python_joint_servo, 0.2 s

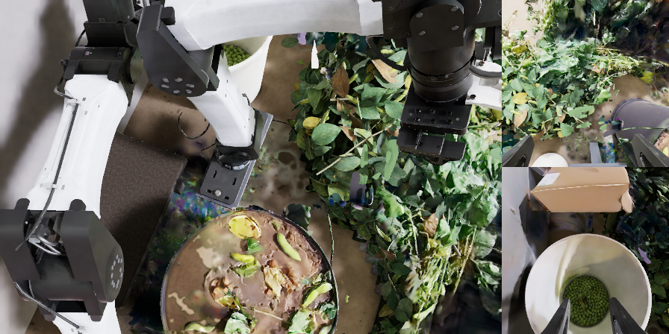R joints 110 133 117 -17 24 14, -151 399 374, 13 86 -50, 99 -14 1, 39. L joints 14 77 96 -83 6 12, 277 277 494, 45 0 -89, -1 -100 0, 95. Camera 119 20 962, -10 25 -96, 94 35 -1
right.servo_j([1.916, 2.323, 2.035, -0.289, 0.418, 0.244])
right.gripper.move(0.039)
left.servo_j([0.237, 1.352, 1.680, -1.450, 0.108, 0.213])
left.gripper.move(0.095)

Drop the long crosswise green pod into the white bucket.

right.servo_j([1.920, 2.302, 2.013, -0.319, 0.427, 0.260])
right.gripper.move(0.040)
